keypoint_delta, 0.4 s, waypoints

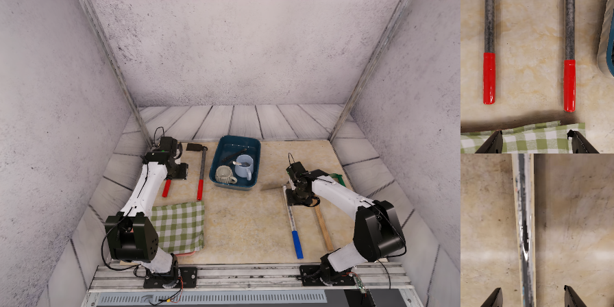R 286 820 416, 1 99 13, 100 -1 0, 49. L -233 706 496, 0 91 41, 100 1 0, 60. Camera 896, -1 75 66, 100 1 0

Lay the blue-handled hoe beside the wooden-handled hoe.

R542414484487495521508497522 L500500500505500500496500500
